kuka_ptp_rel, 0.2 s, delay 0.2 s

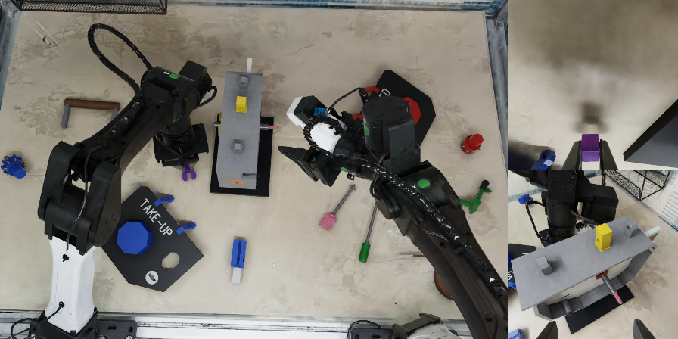R joints 22 77 63 -22 -31 -23, 329 -77 254, 44 73 -52, 86 -50 3, 57. L joints -24 130 102 -74 7 -36, 345 130 35, -24 -5 -97, 24 -97 -1, 11. Camera 33 -11 1002, 30 0 -95, 3 -100 1

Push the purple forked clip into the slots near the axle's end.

R: GRIP(58.1)
L: PTP_REL {A1 0.00, A2 -0.04, A3 -0.24, A4 -0.03, A5 0.00, A6 0.00}
L: GRIP(0.0)
